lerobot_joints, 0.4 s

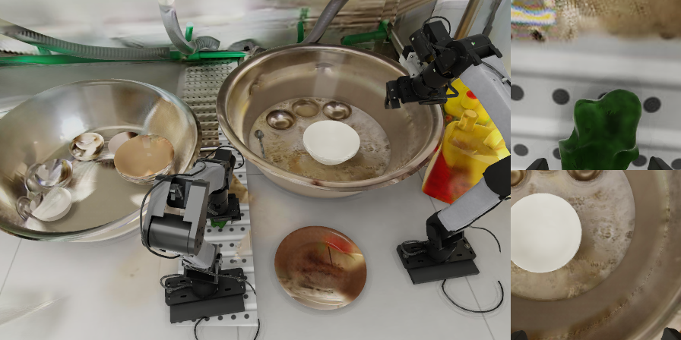R joints 16 78 100 -83 8 14, 280 -252 315, 48 0 -87, 0 -100 -1, 92. L joints -21 70 33 -47 -2 -19, 181 258 33, 12 2 -99, -1 -100 -2, 70. Camera -436 254 944, 65 -11 -75, -16 -99 0
{"right_j1.pos": 15.6, "right_j2.pos": 77.5, "right_j3.pos": 99.6, "right_j4.pos": -83.4, "right_j5.pos": 8.1, "right_j6.pos": 14.2, "right_grip.pos": 100, "left_j1.pos": -20.6, "left_j2.pos": 69.9, "left_j3.pos": 33.3, "left_j4.pos": -46.5, "left_j5.pos": -2.4, "left_j6.pos": -19.2, "left_grip.pos": 76}

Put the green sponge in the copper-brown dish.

{"right_j1.pos": 15.6, "right_j2.pos": 77.5, "right_j3.pos": 99.6, "right_j4.pos": -83.4, "right_j5.pos": 8.1, "right_j6.pos": 14.2, "right_grip.pos": 100, "left_j1.pos": -20.2, "left_j2.pos": 72.7, "left_j3.pos": 32.3, "left_j4.pos": -40.4, "left_j5.pos": -2.8, "left_j6.pos": -19.5, "left_grip.pos": 76}
